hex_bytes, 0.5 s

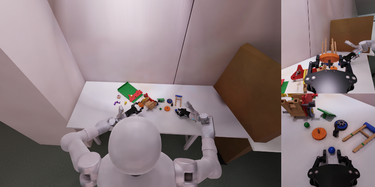R 333 1084 672, -58 50 64, 74 0 67, 30. L -16 931 628, 83 -34 44, 46 -1 -89, 53. Camera 1109, -1 78 63, 100 1 0

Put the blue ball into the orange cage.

7F28048A58008008009028047FF80280080080066D
